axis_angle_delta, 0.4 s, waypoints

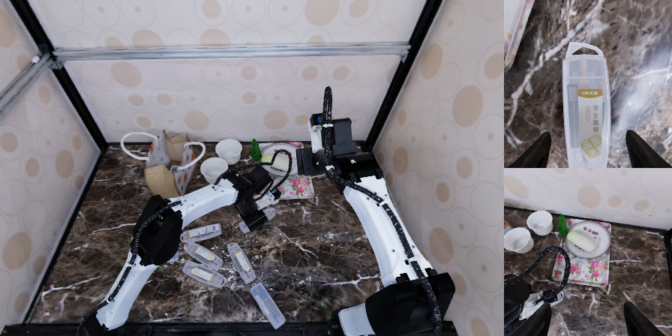R 393 -236 303, 74 12 -66, 17 -99 1, 71. L 356 -76 30, 11 -20 -97, -87 -50 1, 72. Camera -137 -69 882, 65 0 -76, -1 -100 0

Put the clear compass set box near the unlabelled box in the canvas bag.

right position: 0.0 0.0 0.0; gripper: 7.2
left position: 0.6 -0.7 -1.4; rotation: -0.70 -0.69 -0.17 2.0; gripper: 6.2
